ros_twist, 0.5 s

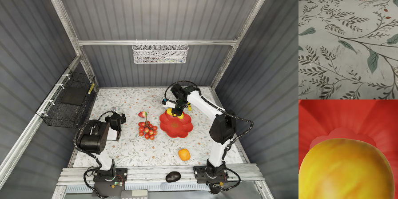R 343 -120 145, 5 13 -99, 89 -45 -1, 36. L 394 329 57, 87 28 -41, 26 -96 -11, 96. Camera -126 70 876, 64 -1 -77, -2 -100 0

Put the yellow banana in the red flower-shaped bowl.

right_twist: {linear: {x: -0.001, y: 0.019, z: -0.093}, angular: {x: 0.00, y: -0.01, z: 0.03}}
right_gripper: {position: 0.017}
left_twist: {linear: {x: 0.000, y: 0.000, z: 0.000}, angular: {x: 0.00, y: 0.00, z: 0.00}}
left_gripper: {position: 0.096}
